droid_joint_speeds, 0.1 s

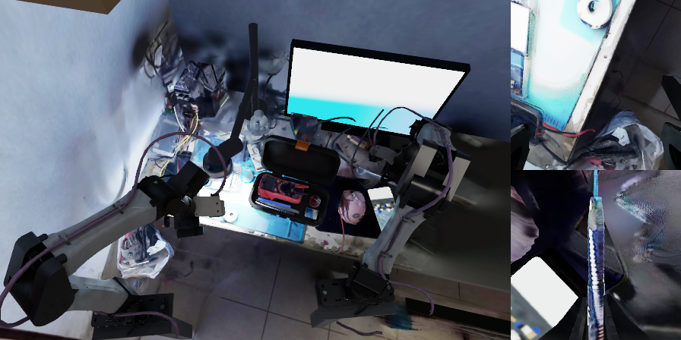R joints -33 122 91 -64 -12 -86, 336 -486 64, 4 23 -97, 79 -60 -11, 10. L joints -43 81 59 -53 -6 45, 226 123 143, 26 -10 -96, -96 -6 -26, 89. Camera -136 -35 937, 53 -3 -85, -8 -100 -2

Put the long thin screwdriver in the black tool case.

[0.25, -0.75, -0.87, 0.09, -0.03, -0.16, 1.00, 0.37, -0.42, 0.05, -0.21, -0.01, -0.83, 0.00]
